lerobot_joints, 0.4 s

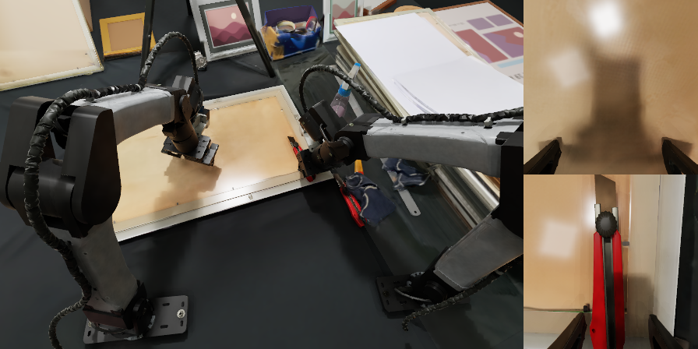R joints 35 103 63 -30 8 19, 331 -110 38, 35 8 -93, 25 -97 1, 56. L joints -15 114 79 -48 1 6, 378 207 30, 11 -4 -99, -36 -93 0, 93. Camera -17 80 624, 49 -8 -87, -9 -100 4
{"right_j1.pos": 34.6, "right_j2.pos": 103.4, "right_j3.pos": 62.9, "right_j4.pos": -30.1, "right_j5.pos": 8.0, "right_j6.pos": 18.7, "right_grip.pos": 60, "left_j1.pos": -15.3, "left_j2.pos": 114.1, "left_j3.pos": 78.7, "left_j4.pos": -47.6, "left_j5.pos": 0.7, "left_j6.pos": 6.2, "left_grip.pos": 100}

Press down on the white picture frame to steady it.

{"right_j1.pos": 35.4, "right_j2.pos": 94.7, "right_j3.pos": 72.0, "right_j4.pos": -44.0, "right_j5.pos": 9.5, "right_j6.pos": 19.5, "right_grip.pos": 70, "left_j1.pos": -15.2, "left_j2.pos": 109.5, "left_j3.pos": 85.3, "left_j4.pos": -58.8, "left_j5.pos": 0.7, "left_j6.pos": 6.3, "left_grip.pos": 100}
